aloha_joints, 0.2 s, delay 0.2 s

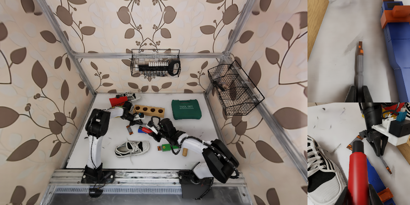R joints 38 81 36 7 -21 -17, 259 -22 118, 36 74 -57, 90 -43 1, 29. L joints -18 129 84 -32 44 73, 389 64 14, -6 -71 -71, -100 8 0, 9. Camera -123 -57 912, 63 1 -77, 1 -100 -1
[-0.306, 2.248, 1.458, -0.566, 0.763, 1.266, 0.10, 0.666, 1.417, 0.629, 0.129, -0.358, -0.290, 0.31]

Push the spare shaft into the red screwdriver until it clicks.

[-0.308, 2.174, 1.514, -0.699, 0.754, 1.266, 0.00, 0.666, 1.417, 0.629, 0.129, -0.358, -0.290, 0.00]
